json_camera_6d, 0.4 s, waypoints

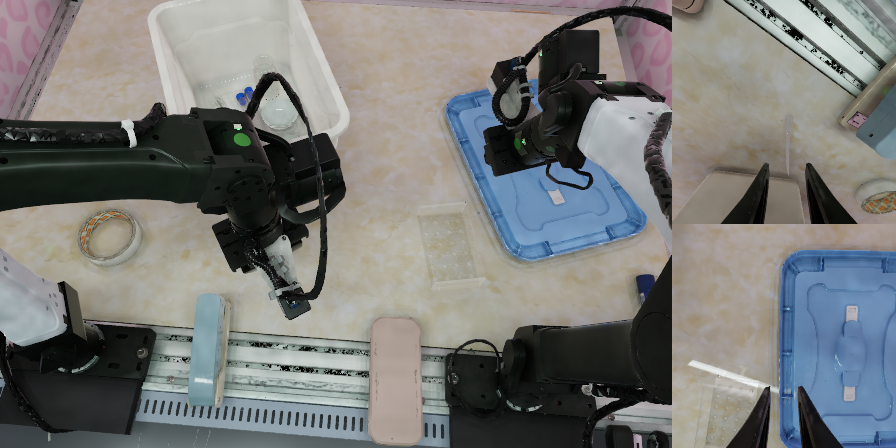R 242 -102 707, -10 4 99, 97 -23 11, 26. L -91 44 650, 0 43 90, -88 42 -20, 34. Camera 700, 0 -43 -90
{"right": {"position": [0.242, -0.102, 0.707], "rotation": [-0.237, -0.971, 0.010, 0.966, -0.235, 0.109], "gripper": 0.026}, "left": {"position": [-0.091, 0.044, 0.650], "rotation": [0.466, 0.797, -0.384, -0.885, 0.422, -0.197], "gripper": 0.034}}

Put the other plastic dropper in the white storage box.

{"right": {"position": [0.243, -0.102, 0.707], "rotation": [-0.236, -0.972, 0.009, 0.966, -0.233, 0.108], "gripper": 0.026}, "left": {"position": [-0.094, 0.047, 0.655], "rotation": [0.466, 0.801, -0.375, -0.885, 0.418, -0.206], "gripper": 0.034}}
